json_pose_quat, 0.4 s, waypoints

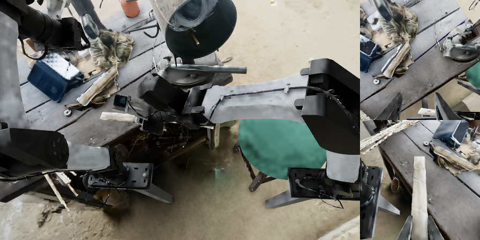R 144 227 145, 15 79 -60, 99 -9 13, 20. L 279 354 307, 46 -1 -89, -1 -100 1, 44. Camera -122 -3 708, 41 17 -90, 7 -99 -15
{"right": {"position": [0.144, 0.227, 0.145], "rotation": [0.257, -0.641, -0.622, -0.369], "gripper": 0.020}, "left": {"position": [0.279, 0.354, 0.307], "rotation": [0.006, 0.972, -0.002, 0.236], "gripper": 0.044}}

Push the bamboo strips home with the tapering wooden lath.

{"right": {"position": [0.177, 0.354, 0.067], "rotation": [0.314, -0.490, -0.719, -0.380], "gripper": 0.009}, "left": {"gripper": 0.045}}
